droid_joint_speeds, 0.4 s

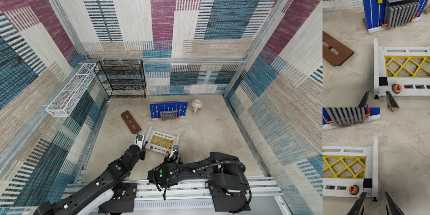R joints 84 114 73 -66 54 111, 166 -22 82, 77 -26 -58, -31 -95 0, 28. L joints -40 45 11 -3 -18 -12, 231 178 84, 77 -26 -58, -32 -95 0, 26. Camera -46 56 799, 63 -1 -77, -3 -100 -1

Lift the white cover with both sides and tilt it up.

[-0.02, 0.11, -0.07, 0.18, 0.00, 0.00, 0.69, 0.07, 0.24, -0.17, 0.43, 0.05, 0.04, 0.70]
